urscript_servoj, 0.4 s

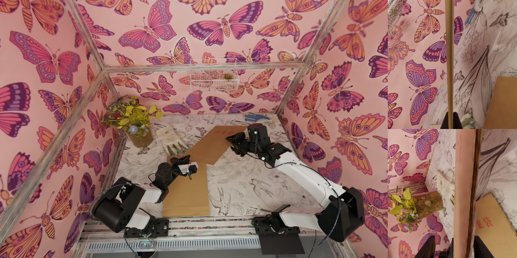R joints 25 74 59 -22 -12 80, 333 -106 229, 62 53 -59, -44 -39 -81, 40. L joints -30 82 12 61 9 57, 301 106 143, 78 -61 -15, -44 -37 -82, 3. Camera -126 73 891, 64 0 -77, -2 -100 -2
servoj([0.4436, 1.2926, 1.0250, -0.3841, -0.2028, 1.3967]) # right
rq_move(148) # right
servoj([-0.5202, 1.4389, 0.2134, 1.0718, 0.1488, 0.9959]) # left
rq_move(248) # left

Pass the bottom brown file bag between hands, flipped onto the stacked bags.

servoj([0.4362, 1.2951, 1.0018, -0.3589, -0.2152, 1.4161]) # right
rq_move(255) # right
servoj([-0.5198, 1.4360, 0.2145, 1.0700, 0.1489, 0.9960]) # left
rq_move(255) # left
